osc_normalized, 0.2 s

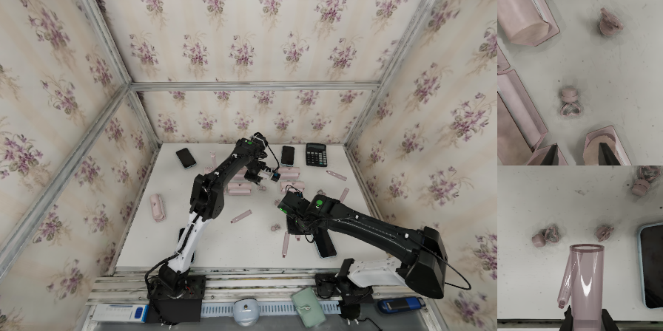R 171 -138 134, 25 0 -97, -1 -100 0, 20. L 414 -14 97, 2 -28 -96, -87 46 -15, 32. Camera -133 56 875, 63 -2 -77, -2 -100 1

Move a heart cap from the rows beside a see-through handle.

[-0.038, 0.145, -0.079, 0.004, -0.002, 0.167, 0.71, 0.032, 0.019, -0.090, 0.015, 0.006, 0.012, 0.30]
